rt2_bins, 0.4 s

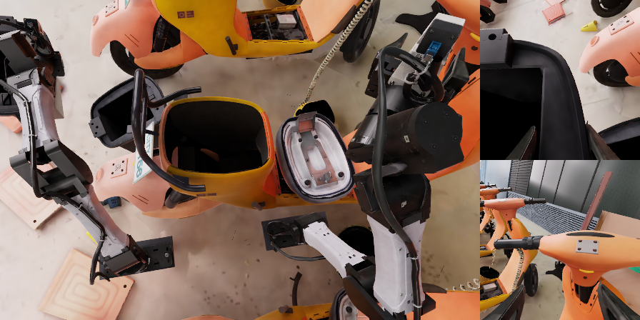R 261 -342 1012, 74 -66 13, -67 -68 29, 71. L 640 457 591, 78 24 -58, 7 -95 -29, 46. Camera 51 2 1321, 24 -11 -96, -15 -98 8

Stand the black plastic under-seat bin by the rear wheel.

0 128 128 128 128 128 128 54 125 148 98 114 131 141 252
